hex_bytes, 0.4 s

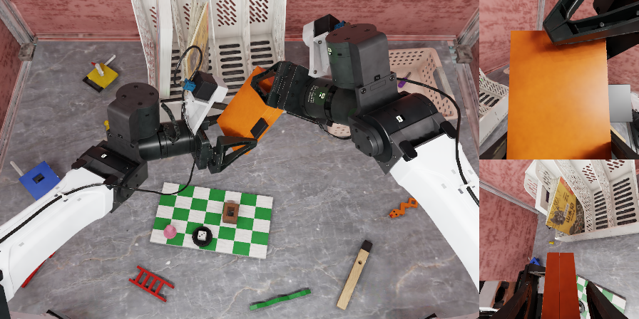R 47 536 373, -62 55 56, 72 68 13, 60. L -4 600 337, 91 26 32, 39 -25 -89, 80. Camera 847, -1 91 42, 100 1 0

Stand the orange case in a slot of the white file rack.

7FE80B8328167B48325D3800800800800800800956
